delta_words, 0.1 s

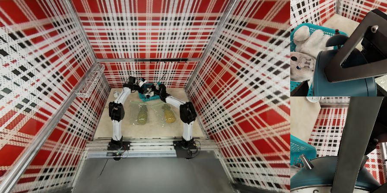R 28 639 641, -81 17 56, -14 -99 10, 88. L 6 629 635, 82 47 33, 44 -14 -89, 86. Camera 883, 0 77 64, 100 0 0

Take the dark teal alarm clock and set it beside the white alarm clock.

R right 0 close 41 L right 10 down 9 away 6 ccw 1 open 1
